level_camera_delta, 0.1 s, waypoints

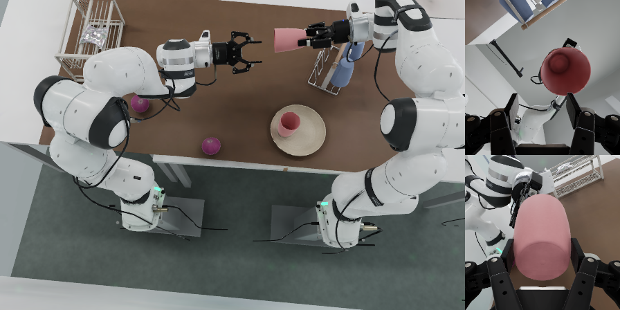R 236 893 709, -98 20 -4, 5 45 89, 65. L 100 908 665, 100 -3 3, -4 -57 82, 61. Camera 1193, 1 95 31, 100 -1 0

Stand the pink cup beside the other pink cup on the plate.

R442490480504500512460 L500501499500501500501
